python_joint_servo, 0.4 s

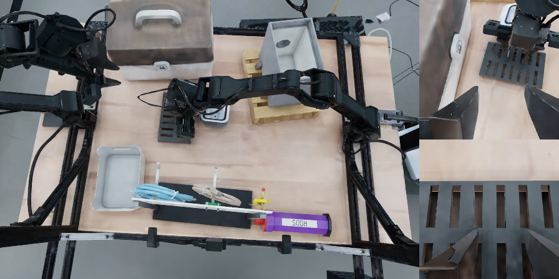R joints -2 138 111 -29 -1 0, 21 134 39, 1 54 -84, 100 -2 -1, 39. L joints 17 42 61 -69 2 3, 45 277 253, 16 -62 -77, -97 -24 -1, 39. Camera -307 12 942, 27 2 -96, 5 -100 0
right.servo_j([-0.028, 2.416, 1.932, -0.513, -0.024, -0.007])
right.gripper.move(0.039)
left.servo_j([0.303, 0.741, 1.071, -1.209, 0.033, 0.052])
left.gripper.move(0.039)

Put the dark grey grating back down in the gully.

right.servo_j([-0.028, 2.485, 2.051, -0.555, -0.025, -0.007])
left.gripper.move(0.040)
